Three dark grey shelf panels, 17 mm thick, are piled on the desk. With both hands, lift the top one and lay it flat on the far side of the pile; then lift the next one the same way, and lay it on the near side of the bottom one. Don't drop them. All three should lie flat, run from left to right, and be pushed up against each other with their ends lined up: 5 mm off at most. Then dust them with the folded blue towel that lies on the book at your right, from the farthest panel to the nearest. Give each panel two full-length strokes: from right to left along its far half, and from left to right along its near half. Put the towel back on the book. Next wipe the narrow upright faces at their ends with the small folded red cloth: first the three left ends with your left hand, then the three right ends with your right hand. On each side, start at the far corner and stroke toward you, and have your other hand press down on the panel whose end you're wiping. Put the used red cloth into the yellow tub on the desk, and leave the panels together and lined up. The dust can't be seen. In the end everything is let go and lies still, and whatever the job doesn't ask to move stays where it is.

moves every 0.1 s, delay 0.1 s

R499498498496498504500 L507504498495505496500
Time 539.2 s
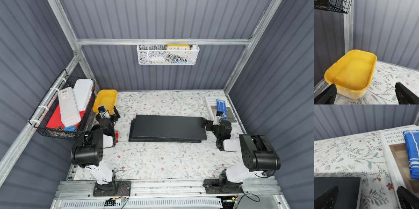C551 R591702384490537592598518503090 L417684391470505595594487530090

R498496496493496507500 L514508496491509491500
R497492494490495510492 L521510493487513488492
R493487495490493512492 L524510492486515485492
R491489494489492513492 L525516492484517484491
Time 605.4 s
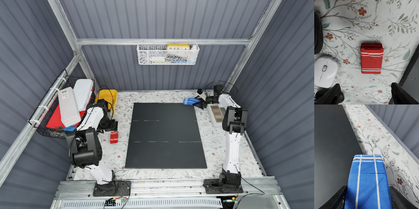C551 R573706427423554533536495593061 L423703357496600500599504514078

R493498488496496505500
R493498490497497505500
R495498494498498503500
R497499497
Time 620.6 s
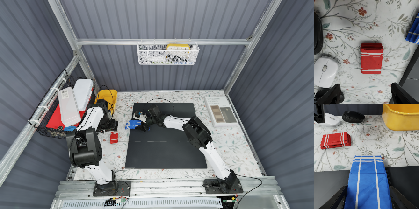C551 R462713380414550507507499600062 L423703357496600500599504514078

R489506504500505498500
R491506504500504498500
R492506505500504498500
R493506505500504498500
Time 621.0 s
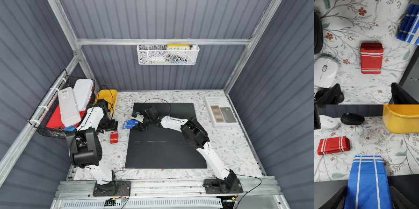C551 R458713380414550507508500600062 L423703357496600500599504514078

R493506505500504498500
R493506504500504498500
R495506504500503498500
R498506504500503498500
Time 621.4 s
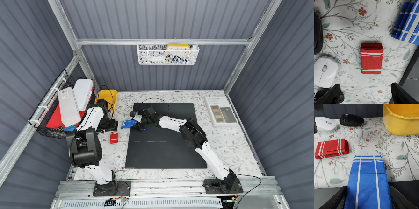C551 R455713380414551507508500600062 L423703357496600500599504514078

R501506504500503498500
R502506504500503498500
R502506504501503499500
R502506504501503499500
R502506504500503499500
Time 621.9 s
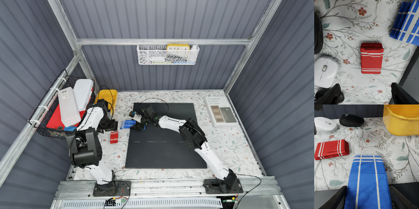C551 R454713380414551508509500600062 L423703357496600500599504514078

R502505504500503499500
R502505503
R502505502
R502505501
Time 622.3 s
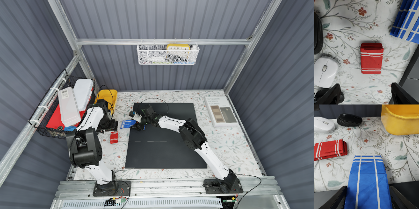C551 R454714381415551509511500599062 L423703357496600500599504514078

R502505500
R501504500
R501503500
R501503500
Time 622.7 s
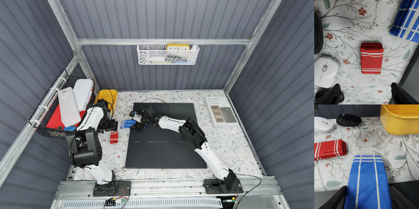C551 R454714381415551510511499599062 L423703357496600500599504514078

R501502500
R501502500
R501502500
R501502500
R501502500
R501502500
R501502500
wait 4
R501502484
R501502469
R501501455500499499500
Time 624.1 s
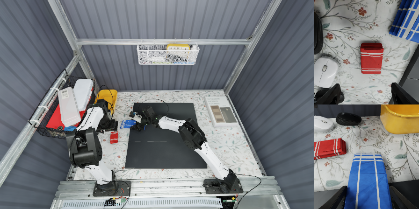C551 R455715380414550511512499599062 L423703357496600500599504514078

R498499459499497498500
R500499455498496499500
R505500452498496499500
R509500450497497498500
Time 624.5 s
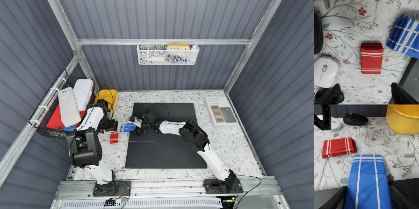C551 R456715372414549513513496599062 L423703357496600500599504514078

R519500461497497498500
R530500475497497499500
R542500485497498498500
R533500489497497498500
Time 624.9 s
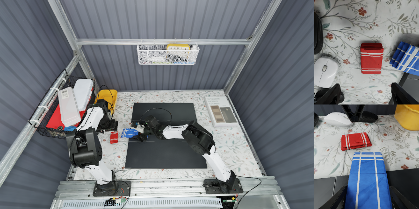C551 R461715362414550511511497599062 L423703357496600500599504514078

R536500494498498498500
R540500495
R549500494
R537500496
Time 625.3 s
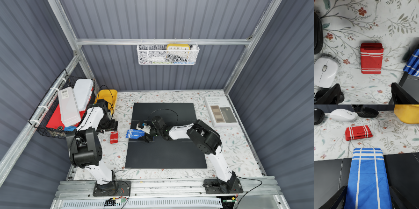C551 R472715361414550510511499599062 L423703357496600500599504514078

R537499496
R539500495
R549500494
R538500496
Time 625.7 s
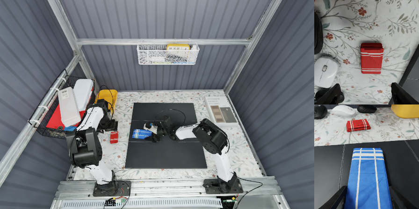C551 R483715361414550509510499599062 L423703357496600500599504514078

R537500495
R539499494
R548500493
R537500495
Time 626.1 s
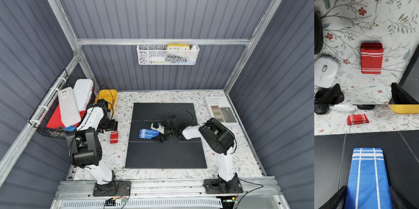C551 R495715361414550509510499599062 L423703357496600500599504514078

R536500493
R539500492500498498500
R549500492500498498500
R538500493500498497500
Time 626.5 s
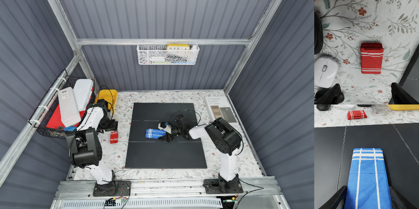C551 R506715361414549510511499599062 L423703357496600500599504514078

R536500492500498498500
R538500490500498498500
R547501490
R536500491
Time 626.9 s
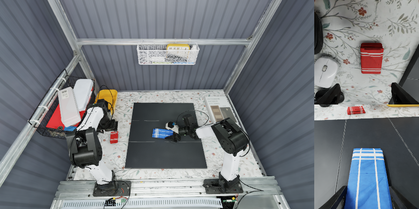C551 R518715362414550510511499599062 L423703357496600500599504514078

R535500490499498498500
R537500489500498498500
R546501489
R535500490
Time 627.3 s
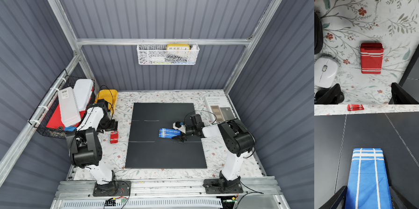C551 R529715362414549511512499599061 L423703357496600500599504514078

R534500489500498497500
R536500488500498498500
R545500488499499497500
R535500490500499497500
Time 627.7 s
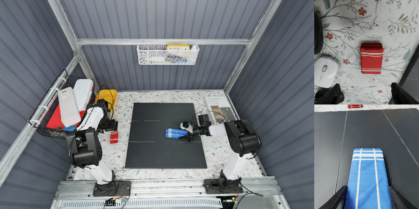C551 R540715362413549511512499599061 L423703357496600500599504514078

R534500490500498497500
R537500490500498497500
R545501491500499497500
R533501492500499497500
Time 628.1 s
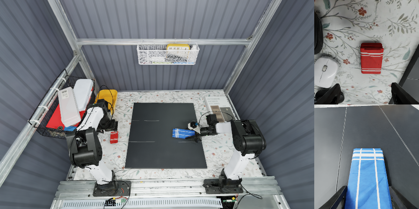C551 R552715362414550512514499599061 L423703357496600500599504514078

R530501489500497497500
R533500488500497497500
R542500489500498497500
R533500475500499498500
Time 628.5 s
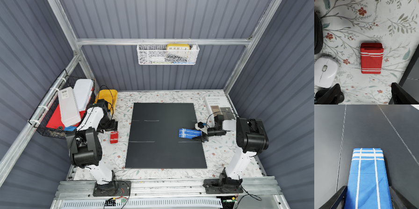C551 R564715361414549513515500599061 L423703357496600500599504514078

R517500459500499497500
R505501447499499497500
R496500443499500496500
R492500446499500496500
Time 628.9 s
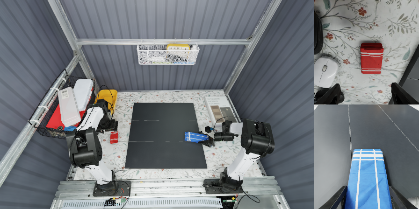C551 R570715352414548517519500598061 L423703357496600500599504514078

R491500455500500496500
R480500473501499496500
R468501487500498497500
R458500495500498497500
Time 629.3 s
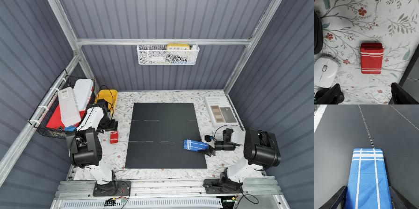C551 R566715339414549516518500598061 L423703357496600500599504514078

R471500501
R473500506500503497500
R470500509500503498500
R460499507501501497500
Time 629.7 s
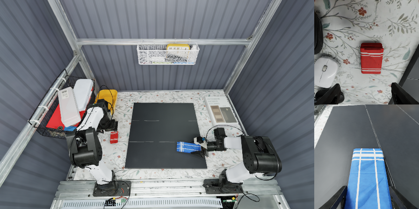C551 R554715337414549511513500599061 L423703357496600500599504514078

R472499506500503497500
R473499507500505497500
R470499508501505498500
R460499506501504498500
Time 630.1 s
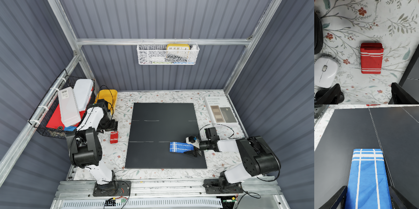C551 R542715337414550508510500600061 L423703357496600500599504514078

R472500505500504498500
R472499507500505498500
R469499507501505498500
R459499506501503498500
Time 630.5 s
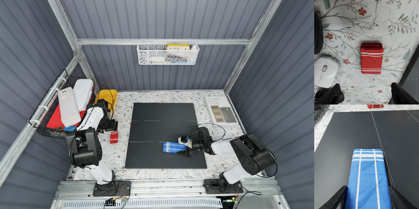C551 R531715337414550507508500600061 L423703357496600500599504514078

R471499506500504499500
R471499507500505499500
R468499506500504499500
R459499505500503498500
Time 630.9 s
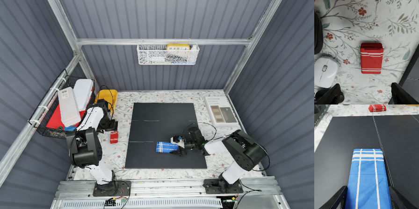C551 R520715338413550506507499600061 L423703357496600500599504514078

R471499504500503498500
R472499502500504498500
R468500502499504498500
R458500501
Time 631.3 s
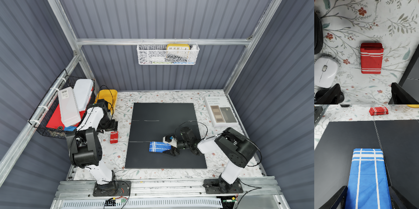C551 R509715338414550506507499600061 L423703357496600500599504514078

R470500501
R472500501499503499500
R469500501
R459500500
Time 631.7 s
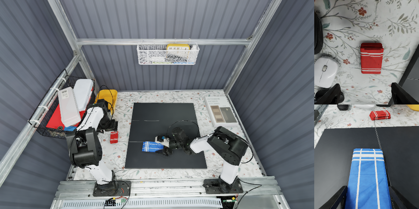C551 R498715339414551507507499600061 L423703357496600500599504514078

R470500498
R471500498
R468500498
R458500498
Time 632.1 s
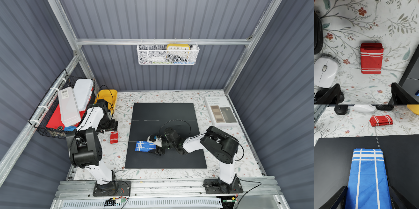C551 R487715339414550507508499600061 L423703357496600500599504514078

R470500496
R472501496499500498500
R469501497
R458500497
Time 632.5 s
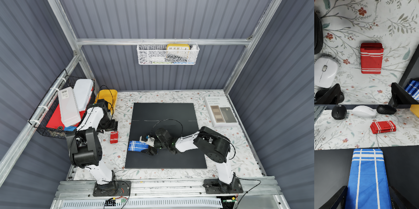C551 R475715340414550508508498600061 L423703357496600500599504514078

R470500495
R472501493
R469501493
R458500493
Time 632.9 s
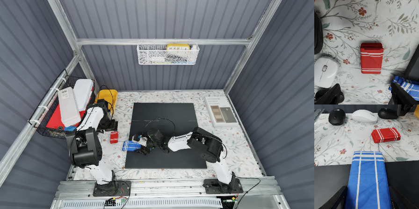C551 R464714340414550508508498600061 L423703357496600500599504514078

R470501477498499498500
R485503462498498498500
R496503452498498498500
R505502445498497498500
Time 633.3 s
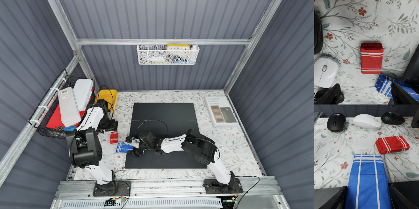C551 R454714336414550509509497600061 L423703357496600500599504514078

R513502442497496498500
R516502447497496498500
R527502465497497498500
R538502479497498497500
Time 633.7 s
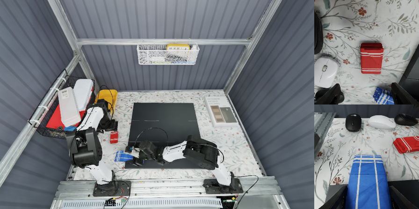C551 R456714322413549508507497600061 L423703357496600500599504514078

R548502487497499497500
R536502492498499497500
R536502494498498497500
R540502496499499498500
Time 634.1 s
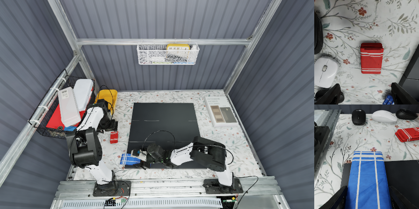C551 R467714319413549507507498600061 L423703357496600500599504514078

R551502495499499497500
R538502496499498497500
R537502496499498497500
R539502495
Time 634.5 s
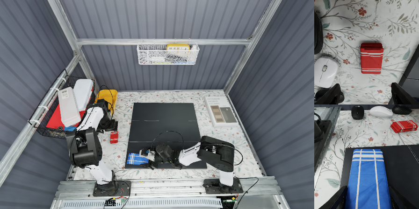C551 R478715319413549508508499600061 L423703357496600500599504514078

R550502495
R537501495
R536501494500498498500
R540502494
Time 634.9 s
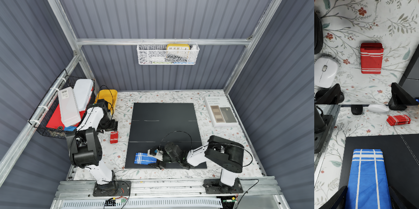C551 R490714319414550508509499600061 L423703357496600500599504514078

R550502494499499498500
R537502494
R535502493
R538502493
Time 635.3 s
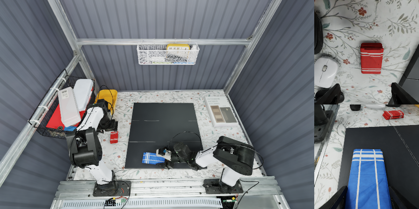C551 R501714320414550509510499599061 L423703357496600500599504514078

R548502492499498498500
R536502492
R535503491499498497500
R538503491499498497500
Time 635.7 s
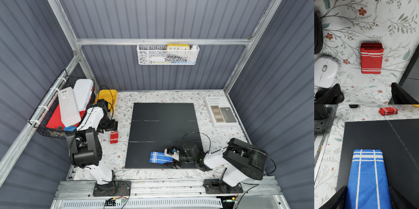C551 R513714320414550511512499599061 L423703357496600500599504514078

R548503491499499496500
R535504490499498497500
R534505488499497496500
R537506488498497495500
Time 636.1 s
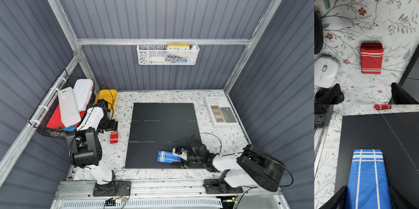C551 R524714321415551514515498599061 L423703357496600500599504514078

R547504488498499495500
R535505487498498496500
R534508483496496495500
R536508483496496495500
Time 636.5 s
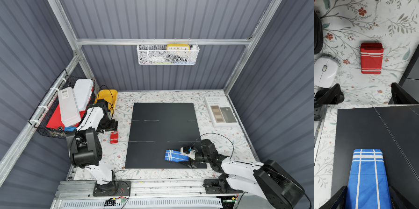C551 R536714322418554518519497598061 L423703357496600500599504514078

R544504485497498495500
R531504484498497496500
R530504481497495495500
R533503482497495495500
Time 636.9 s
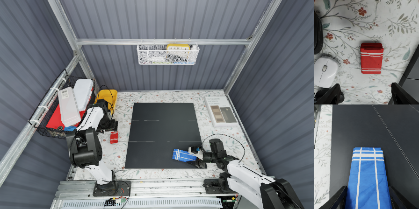C551 R548714322420557521523497597061 L423703357496600500599504514078

R539502485497498495500
R528502483499496496500
R522502481499494497500
R519502482500494496500
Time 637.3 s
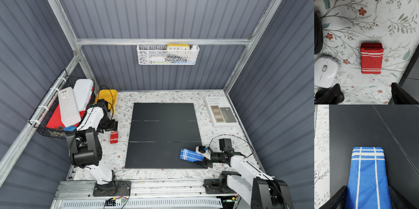C551 R559714322423559522526499596061 L423703357496600500599504514078

R520502485499496496500
R517502486500496495500
R515503487499496494500
R512503488500497494500
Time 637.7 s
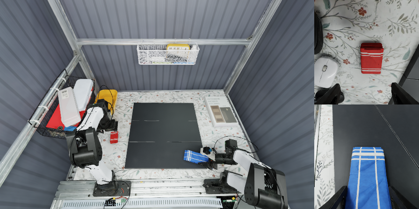C551 R565714320422559521526500597061 L423703357496600500599504514078

R512503490499497494500
R512504491499498494500
R512503493499498494500
R512503494500498493500
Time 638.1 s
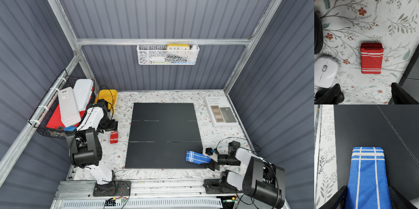C551 R568714319422559521526501596061 L423703357496600500599504514078

R510504494500497493500
R507504495500497493500
R505504495499498494500
R505504496499498494500
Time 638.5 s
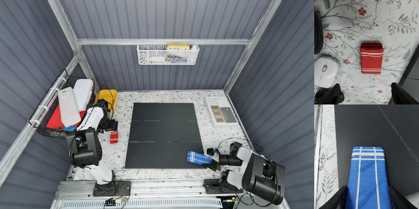C551 R569714319422560521526500597061 L423703357496600500599504514078

R505503496499498494500
R505503496499498494500
R504503496499499495500
R503504496499499496500
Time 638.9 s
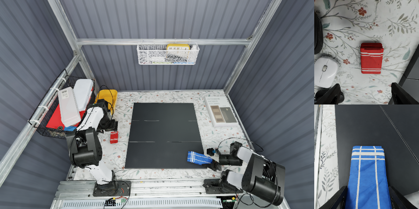C551 R570714319423561520525499597061 L423703357496600500599504514078

R502504497498500497500
R502503498
R502503498
R502504498
